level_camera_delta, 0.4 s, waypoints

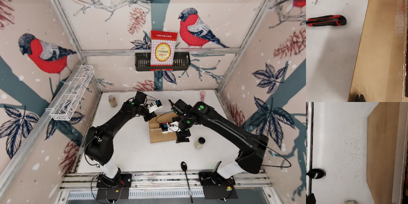R 123 653 312, -29 96 2, -13 -6 99, 92. L 8 699 466, 64 74 22, 32 1 -95, 0. Camera 874, -1 77 64, 100 1 0

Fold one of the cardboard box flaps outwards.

R509519474500505498500 L499513494497501502500
